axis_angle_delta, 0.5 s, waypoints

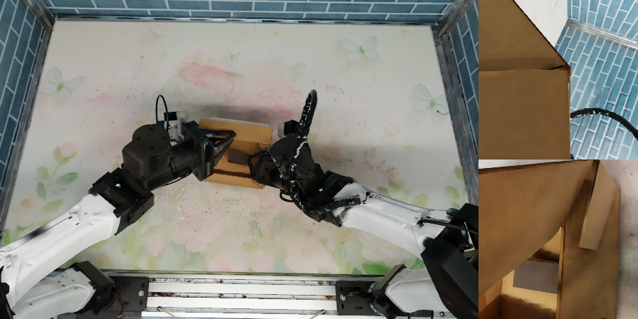R 291 -37 61, 53 46 -71, -3 -83 -56, 46. L 294 31 200, 56 -78 -30, 41 -5 91, 2. Camera 0 9 839, 36 0 -93, 2 -100 0

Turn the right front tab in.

right position: -1.1 -3.0 -1.8; rotation: -0.89 0.41 -0.17 11.5; gripper: 4.8
left position: 0.1 0.0 0.0; rotation: -0.03 0.40 0.92 0.6; gripper: 0.0
